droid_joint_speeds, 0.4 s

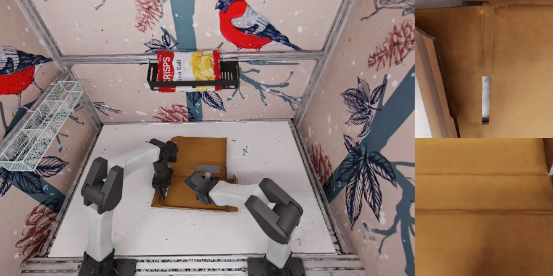R joints 50 102 56 -18 30 46, 282 -64 14, 63 -4 -78, -6 -100 -1, 41. L joints -28 121 91 -71 5 -24, 262 130 41, -20 1 -98, -7 -100 0, 2. Camera -127 -76 887, 65 1 -76, 0 -100 -2

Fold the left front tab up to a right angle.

[0.00, 0.00, 0.00, 0.00, 0.00, 0.00, 0.44, 0.01, 0.02, 0.02, -0.07, 0.03, 0.02, 1.00]
